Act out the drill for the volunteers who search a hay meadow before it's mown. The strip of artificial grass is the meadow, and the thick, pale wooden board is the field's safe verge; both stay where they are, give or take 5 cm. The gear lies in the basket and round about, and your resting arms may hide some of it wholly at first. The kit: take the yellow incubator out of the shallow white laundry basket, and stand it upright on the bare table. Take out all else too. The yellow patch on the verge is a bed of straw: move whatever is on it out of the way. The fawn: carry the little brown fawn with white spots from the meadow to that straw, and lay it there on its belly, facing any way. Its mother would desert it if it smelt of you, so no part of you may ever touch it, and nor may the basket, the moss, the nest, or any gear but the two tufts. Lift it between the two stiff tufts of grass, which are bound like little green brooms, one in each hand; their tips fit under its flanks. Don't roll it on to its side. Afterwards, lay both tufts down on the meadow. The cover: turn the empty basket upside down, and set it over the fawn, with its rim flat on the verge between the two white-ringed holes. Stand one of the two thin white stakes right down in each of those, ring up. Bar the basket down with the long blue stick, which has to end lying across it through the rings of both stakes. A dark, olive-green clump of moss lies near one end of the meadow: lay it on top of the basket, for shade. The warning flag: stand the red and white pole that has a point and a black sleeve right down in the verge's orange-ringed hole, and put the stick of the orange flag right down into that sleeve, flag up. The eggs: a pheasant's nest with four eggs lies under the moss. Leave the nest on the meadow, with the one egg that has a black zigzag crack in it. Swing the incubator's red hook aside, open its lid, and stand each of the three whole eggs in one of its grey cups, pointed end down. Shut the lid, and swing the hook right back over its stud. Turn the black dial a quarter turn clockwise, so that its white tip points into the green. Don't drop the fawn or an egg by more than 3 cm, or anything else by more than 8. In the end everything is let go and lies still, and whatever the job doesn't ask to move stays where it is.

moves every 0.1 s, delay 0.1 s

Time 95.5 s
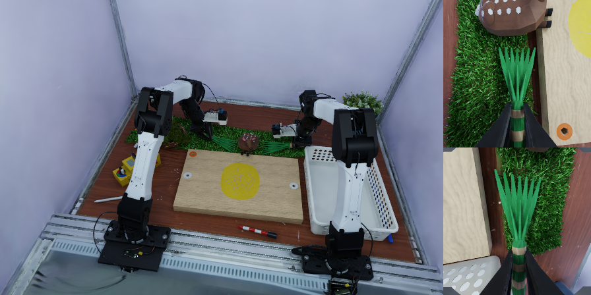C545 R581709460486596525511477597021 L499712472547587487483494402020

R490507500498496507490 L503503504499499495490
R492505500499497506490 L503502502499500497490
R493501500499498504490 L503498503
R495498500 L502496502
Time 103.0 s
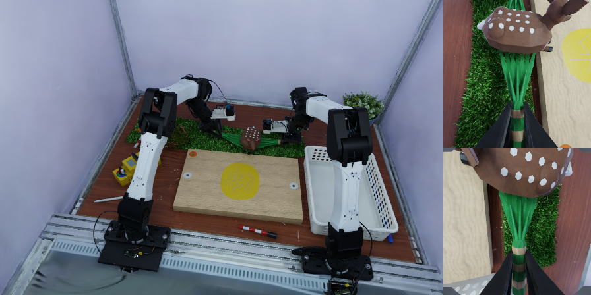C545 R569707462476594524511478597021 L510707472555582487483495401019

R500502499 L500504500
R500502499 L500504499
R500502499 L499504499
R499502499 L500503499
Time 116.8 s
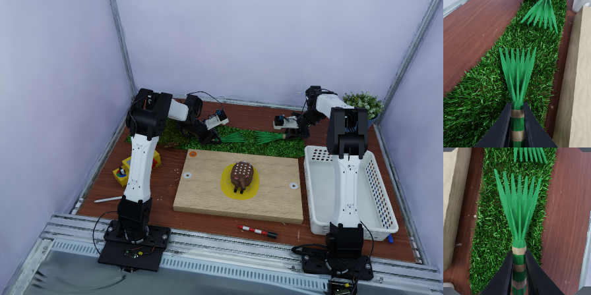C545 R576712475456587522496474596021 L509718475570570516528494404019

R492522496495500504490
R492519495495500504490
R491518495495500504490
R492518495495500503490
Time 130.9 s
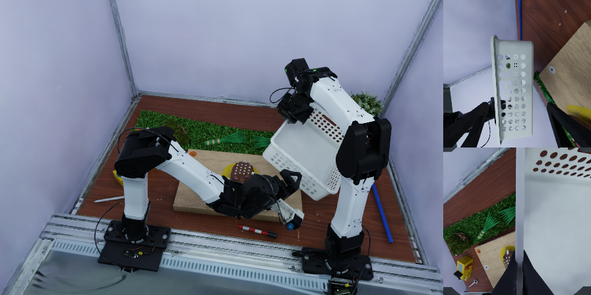C545 R567669449495591541581528449007 L563681392573526563458590511092

L516487508502501496500
L515487508501501496500
L512486507501501496500
L512487507501501496500
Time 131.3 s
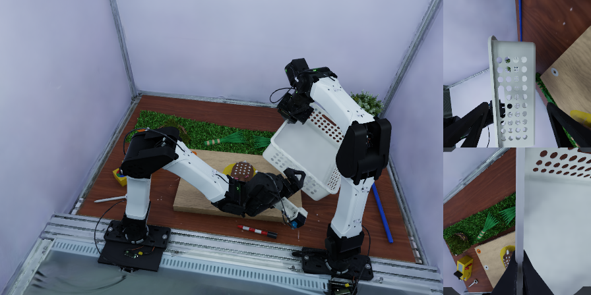C545 R567669449495591541581528449007 L566681394573526563458590511092

L512488507501500496500
L512488506502500496500
L512488507502500496500
L512487508502500496500
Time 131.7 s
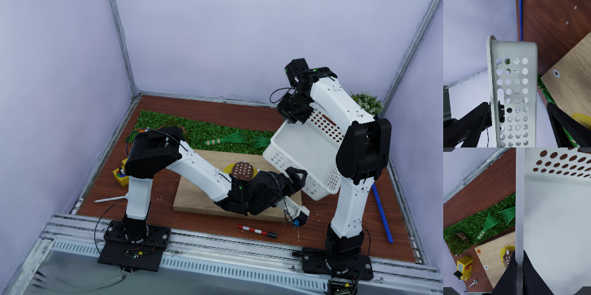C545 R567669449495591541581528449007 L567682394573526563458590511092

L511486507501500496500
L509486506501501496500
L507486504501501496500
L507487503501501497500
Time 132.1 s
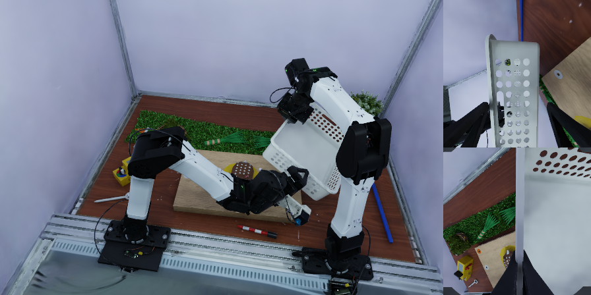C545 R567669449495591541581528449007 L568682395573526563459590511092

L506487503502500497500
L506487504502500497500
L505489503501500497500
L503493503
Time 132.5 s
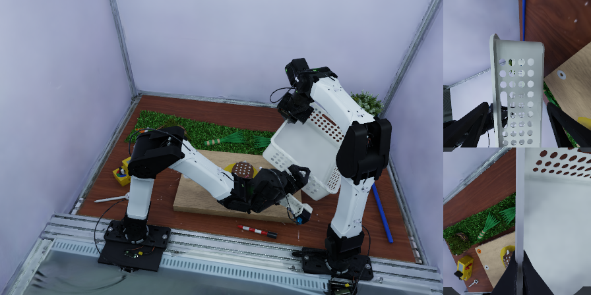C545 R567669449495591541581528449007 L569679396574524563460591512092

L502497501
hold
hold
hold
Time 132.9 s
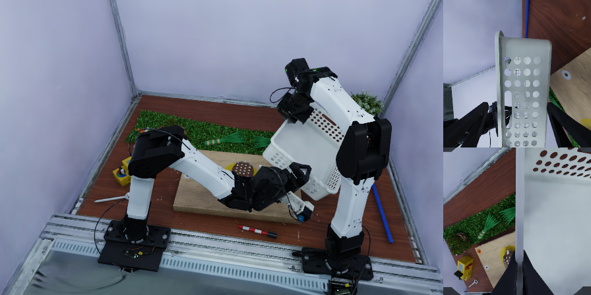C545 R567669449495591541581528449007 L570679396574523563461591512092

hold
L500503501
L499506502
L499509503499499501500
L498511504
L501511506
L504509508
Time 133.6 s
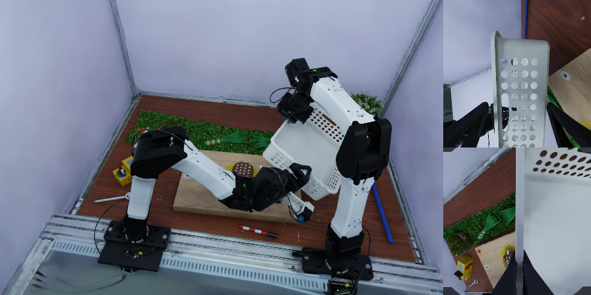C545 R567669449495591541581528449007 L570681397574523563461591512093

L505507508
L507503507
L507500505
L507499504
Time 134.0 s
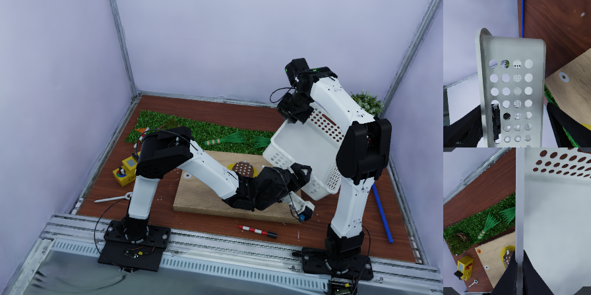C545 R567669449495591541581528449007 L572683400573524564460591511093

L506500505
L505501505
L503501503
L502502501
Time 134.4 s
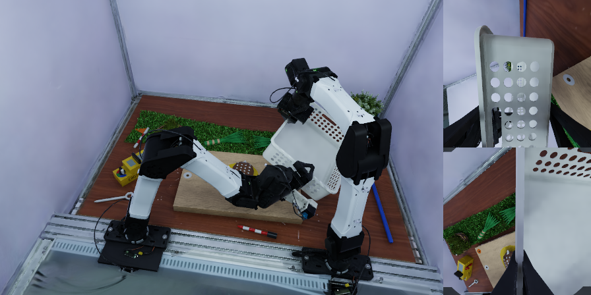C545 R567669449495591541581528449007 L574683401573524564461591511093

L501501500
hold
hold
hold
L500501500500500500460
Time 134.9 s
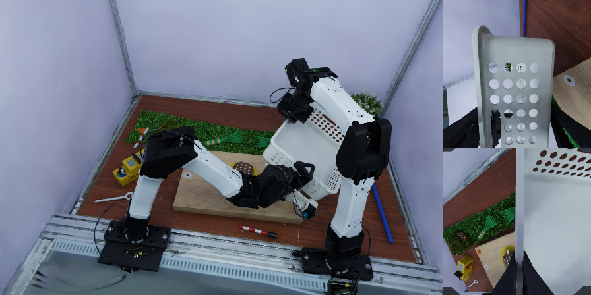C545 R567669449495591541581528449007 L574683401573524563460591511093

L500500500500500500460
L499501500499500500460
L499501500499500500460
L499501500499500500460
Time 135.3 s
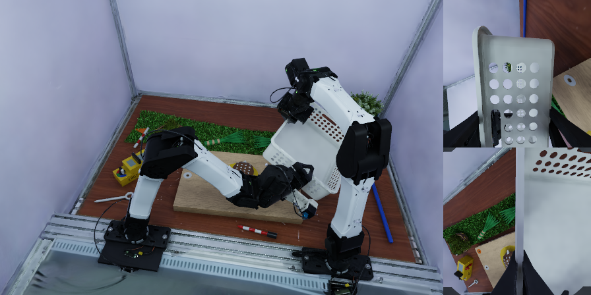C545 R567669449495591541581528449007 L575683401574524563460591512080

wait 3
R500500499500500500534
R500500499500500500534
R500501499500500500524
R499503499 L500493502502499497490
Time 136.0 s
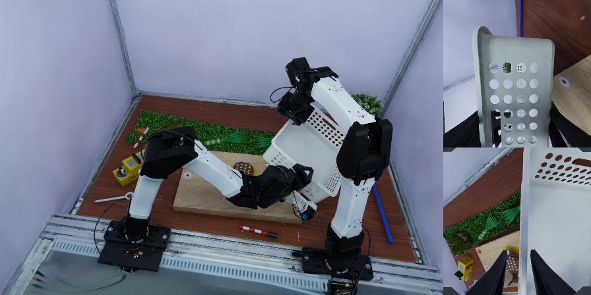C545 R567667449495590543581529449040 L574686401574529561457590510080

R499506500 L500488502502498496490
R499506499 L500488502502498496490
R499506499 L501488503502498496490
R499506499 L500488502502498496490
R500497495 L500490502502498496490
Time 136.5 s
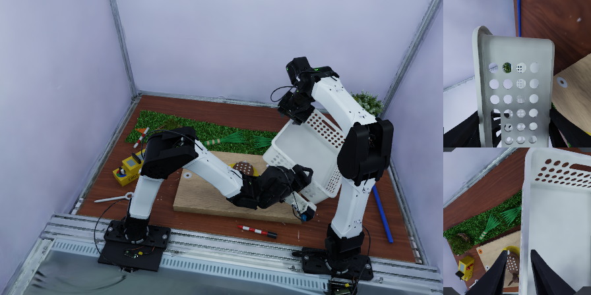C545 R567667449495590543581529449040 L574685401574527562458590510080

R500487491 L500492501502499498490
R501473485 L500495500
R502460481 L500498499
R502468483
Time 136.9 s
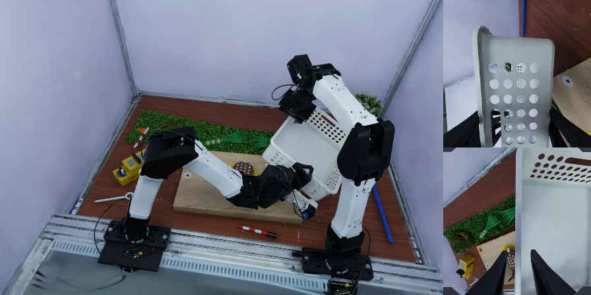C545 R568661447495590543581529449040 L574684402573525563460591510080

R510475476497499499500
R517479471495499497500
R528483468496497496500
R536485468499496495500
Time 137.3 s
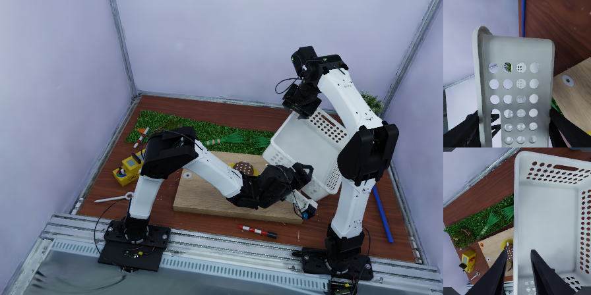C545 R571655442496591541582526449040 L574684402573525563460591511080

R542493467499496494500
R531499474498495495500
R528503478498494495500
R530506479498494495500
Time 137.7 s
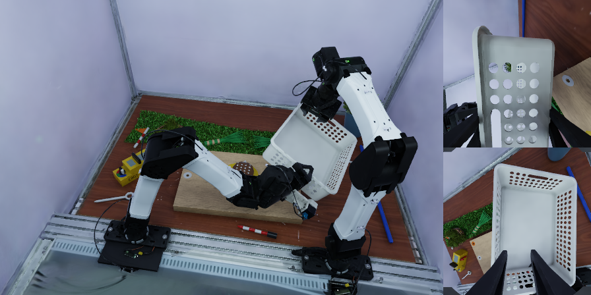C545 R583653434500591541584522451040 L574684402573525563460591511080

R536506476498494495500
R528500482500494496500
R526498483501493496500
R528501482500492496500
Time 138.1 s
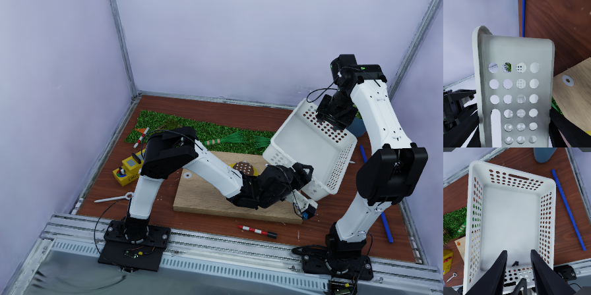C545 R594655427504592539587516453040 L574684402573525563460591511080

R534504479499492495500
R527502483500493496500
R525501484500492496500
R527501484500492496500
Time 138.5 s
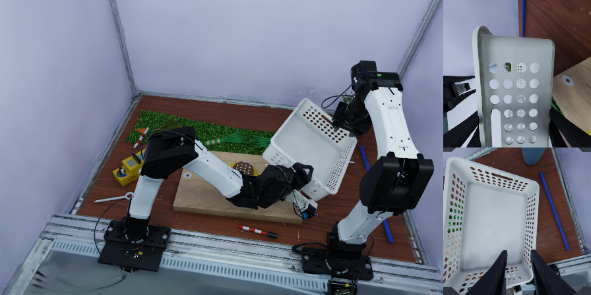C545 R605657420508592537589510456040 L574684402573525563460591511080

R532503481500492495500
R525502484500492496500
R520501487500492497500
R517500490500492497500
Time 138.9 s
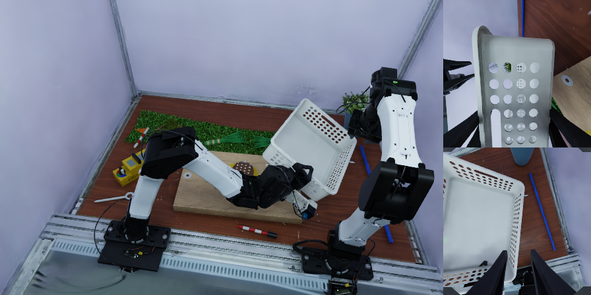C545 R616658414512592536591504458040 L574684402573525563459591511080

R516502490500493498500
R513501491500494498500
R510500493501494499500
R507499496501495499500
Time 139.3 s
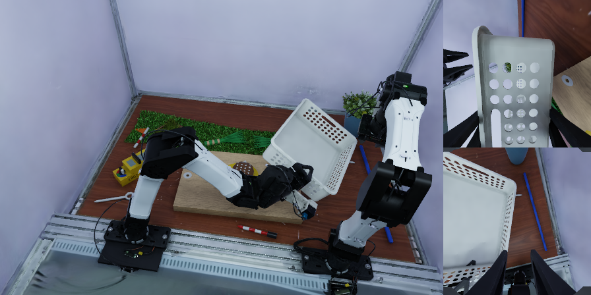C545 R622659411514593535592501461040 L574684401573525563460591511080

R503499498501496500500
R502499498502496500500
R503499498502497501500
R505500496
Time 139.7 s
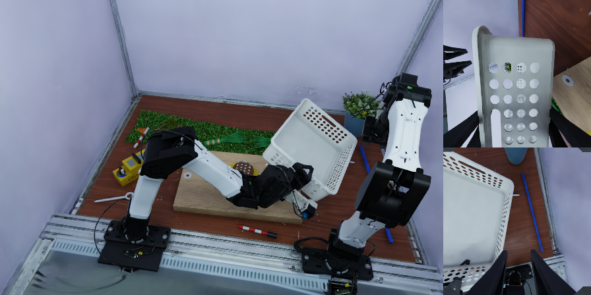C545 R624659410514593535593499464040 L574683401573525563460591511080

R505499497501498501500
R502499498
hold
R497499501
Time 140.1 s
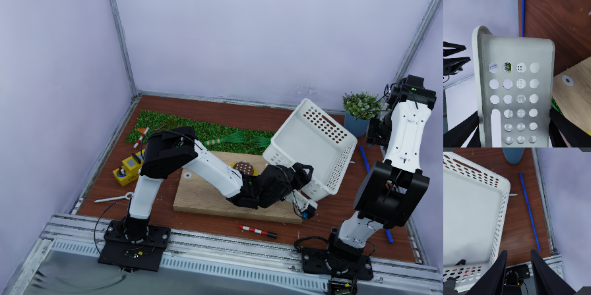C545 R626659409515593535593498464040 L574683401573525563460591511080

R497499501
R497499501
R498499501
R498499500
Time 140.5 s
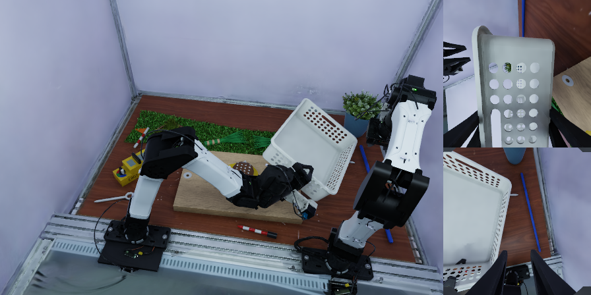C545 R625659409514592535594500465040 L574683401573525563460591511080

hold
hold
hold
hold
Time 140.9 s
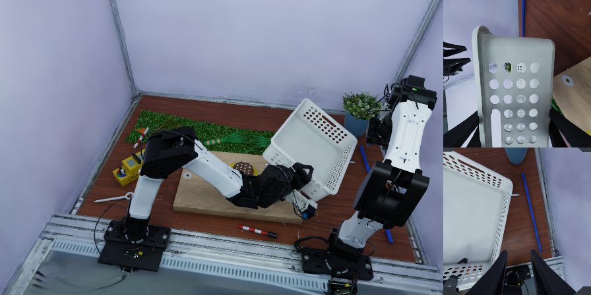C545 R625659409513592536594500466040 L574683401573525563460591511080

L496490502496501494490
L493481503493502488490
L487468504488505480490
L483458508483506473490
L482453509480507469490
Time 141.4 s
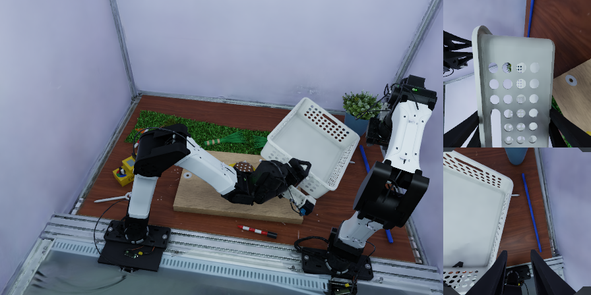C545 R625659409513592536594500466040 L571677402578521559471596504080

L483452507477508467490
L483456503476509466490
L483460502475510467490
L482465501473510468490
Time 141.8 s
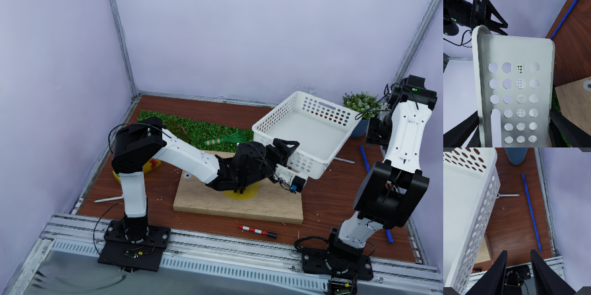C545 R625659409513592536594500466040 L563663407584508553501599483080

L482466502473511468490
L480467503472511468490
L479467503471511468490
L477468503470511469490
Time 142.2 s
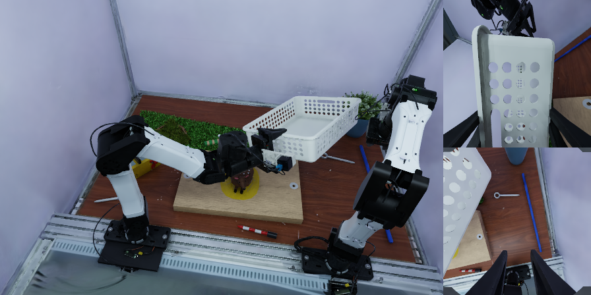C545 R625659409513592536594500466040 L556654410588498548525587458080

L476469502470511469490
L475472502469512470490
L475475503469512471490
L475478504468512473490
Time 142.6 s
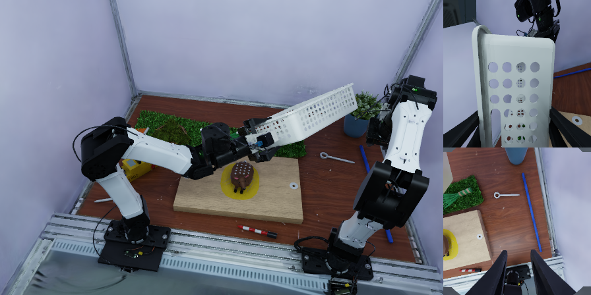C545 R625659409513592536594500466040 L547647413588488546543562434080

L475481504468512473490
L474483504467512474490
L474487504466513475490
L474489504465513477490
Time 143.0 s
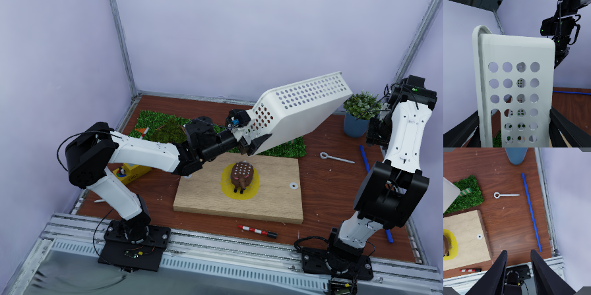C545 R625659409513592536594500466040 L538642417587482546550528418080

L474492504465513478490
L475497504464513480490
L477504505462514482490
L478510506461514485490
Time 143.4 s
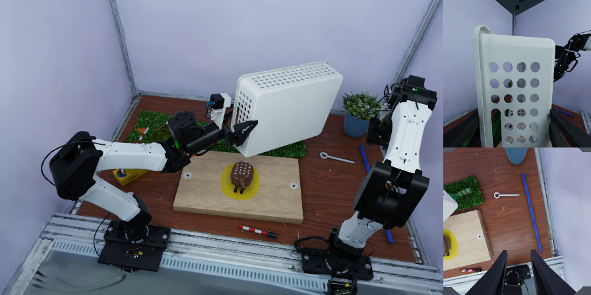C545 R625659409513592536594500466040 L527637420585477547546490412080

L479514506460514487490
L480518506459514488490
L481520505458514488490
L482524505457514489490
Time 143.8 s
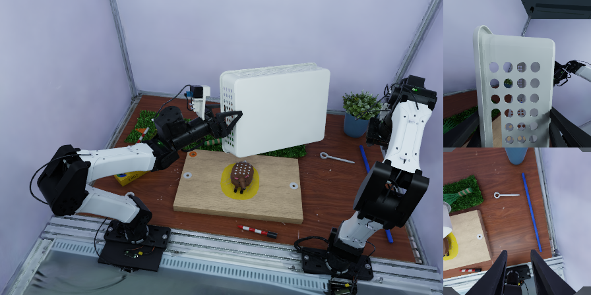C545 R625659409513592536594500466040 L517637423585480548535455418080

L482527505457515491490
L483530505456515492490
L484533504456515493490
L486537502455515493490
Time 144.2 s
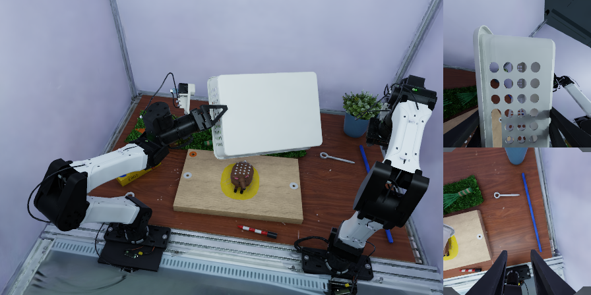C545 R625659409513592536594500466040 L509641427587488547524426438080

L486539501454515494490
L485544501455515495490
L485548501456516497490
L485558501460518498490
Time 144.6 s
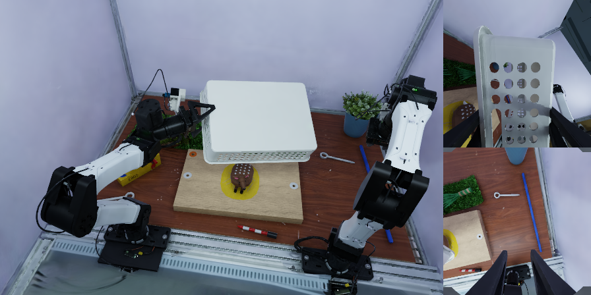C545 R625659409513592536594500466040 L501648430590498543515407465080

L485566500463520499490
L489560496469519500490
L494544491477517499490
L500524487486514498490
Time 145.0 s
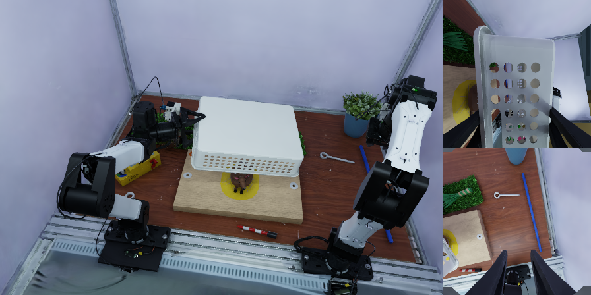C545 R625659409513592536594500466040 L495663434594509534513401491080

L502516487490512498490
L503514489491509499490
L502514492491507499490
L502514494491505499490
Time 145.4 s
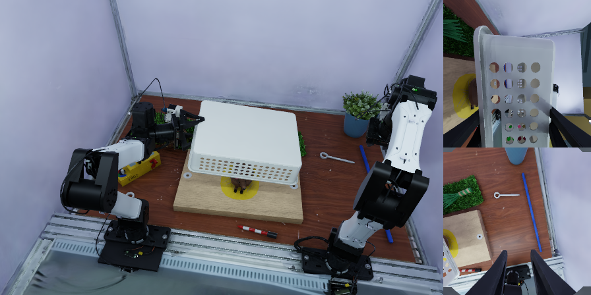C545 R625659409513592536594500466040 L495664432596508528511401491080

L502515495491505499490
L501513495491504499490
L501510496493503500490
L500505496496502500490
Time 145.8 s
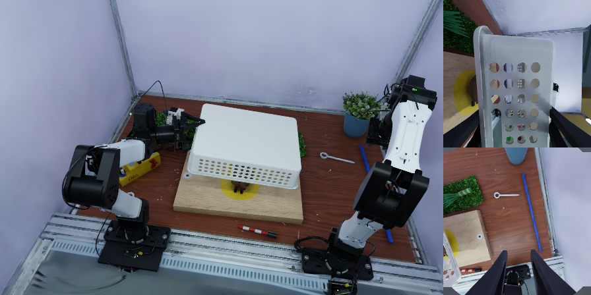C545 R625659409513592536594500466040 L496667431597509524511401496080

L500502498497501500490
L500502499
hold
hold
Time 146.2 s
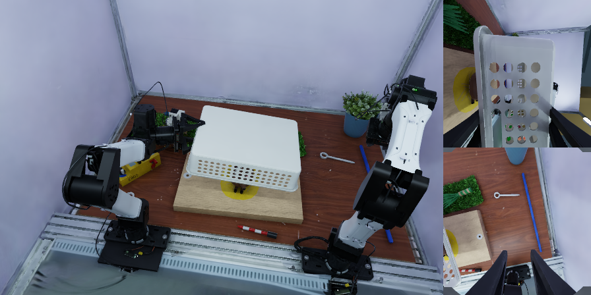C545 R625659409513592536594500466040 L496667430597510523510401498080

hold
hold
hold
hold
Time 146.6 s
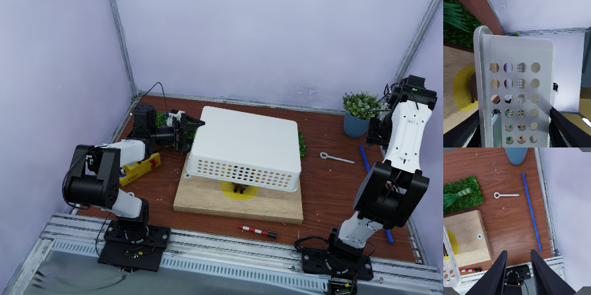C545 R625659409513592536594500466040 L496667430597510523510401499080

R489504502499496500461 L500509501501499501490
R477508503497492500461 L500518501502499503490
R454515505495486501483 L500529501502499503490
R437523505492481503500 L501535502504499503490
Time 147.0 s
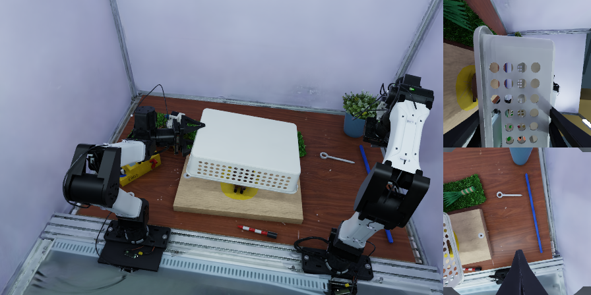C545 R619659411510593537596500474000 L496672430597512522512401502080

R429529504490480504500 L501537503506498502490
R429530504490480504500 L501535503508498501490
R430531504490481504500 L501527504510499501490
R431533507491481504500 L502519505512499500490
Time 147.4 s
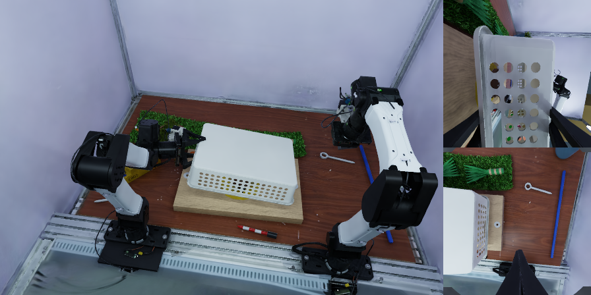C545 R594666412497595530600503502000 L495687429596515523514401508080

R430534510492481505500 L502510505513500500490
R428533511493480505500 L502506504512500500490
R431530511494481506500 L502500502511500500490
R434528510495482507500 L502497502510500500490
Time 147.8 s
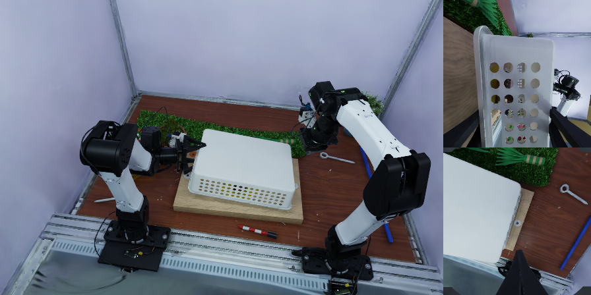C545 R572674415488597521596507526000 L495692430596514524514401504080

R451522508497487506500 L501496501508500500490
R463516507498491505500 L501497501506500500490
R479509505499495503500 L501498500505500500490
R488507503499498502500 L501499500505500500490
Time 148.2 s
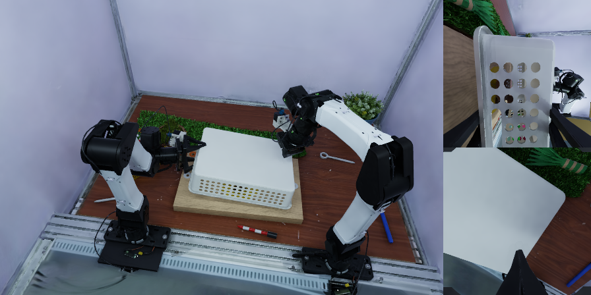C545 R560679417481597517592511537000 L495691430596513524513401501080

R493505502 L501500500504500500490
R494505501
R494505500
R494505500
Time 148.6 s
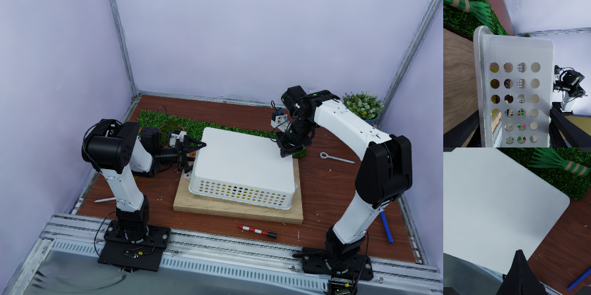C545 R559679417480597517592512538000 L496691430596512524513401497080

R495505500
R497505500
R499503499
R500502499
